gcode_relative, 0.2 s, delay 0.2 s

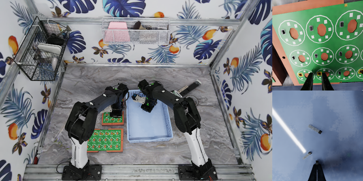R 373 -52 17, -2 5 -100, 87 -50 -4, 2. L 321 136 40, -4 -1 -100, 99 -10 -3, 16. Camera -110 43 981, 55 -2 -84, 0 -100 2

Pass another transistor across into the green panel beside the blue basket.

T1 G91 G1 X-1.9 Y2.6 Z8.1 A2.1 B-1.6 C1.0 S0.0
T2 G91 G1 X1.1 Y-1.1 Z9.6 A-3.3 B-1.5 C-7.2 S16.1
